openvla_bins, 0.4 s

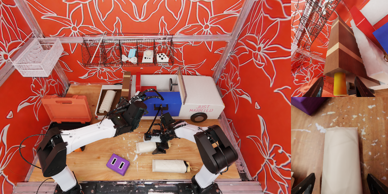R 42 280 872, -60 58 55, -13 -75 65, 87. L -109 20 810, -28 -54 79, 64 51 57, 50. Camera 874, -1 -65 -76

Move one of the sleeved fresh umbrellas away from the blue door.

128 128 128 128 128 128 242 129 128 127 128 128 128 139
